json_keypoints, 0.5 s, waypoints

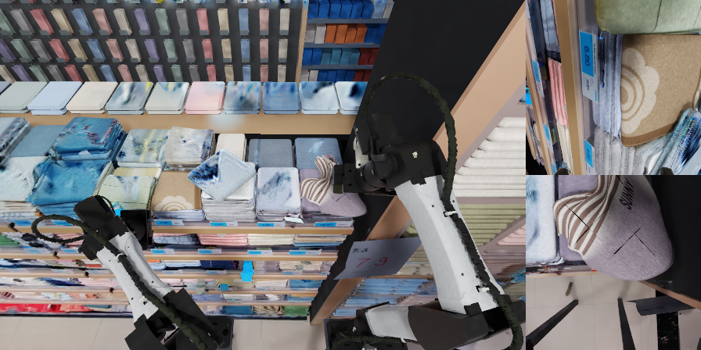R 281 -179 551, 48 -2 -88, -2 -100 1, 93. L 237 367 417, 66 2 -75, 75 5 66, 51. Camera -122 37 1072, 63 2 -77, 3 -100 0
{"right": {"points": [223.5, -177.3, 656.7, 282.3, -122.6, 551.1, 279.8, -235.8, 551.8]}, "left": {"points": [158.2, 364.6, 507.6, 263.6, 368.2, 440.3, 210.3, 364.9, 393.9]}}

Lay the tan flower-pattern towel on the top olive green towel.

{"right": {"points": [223.5, -177.4, 656.8, 282.2, -122.7, 551.1, 279.8, -235.8, 551.8]}, "left": {"points": [149.9, 340.4, 519.6, 257.2, 346.2, 455.8, 206.1, 342.9, 408.0]}}
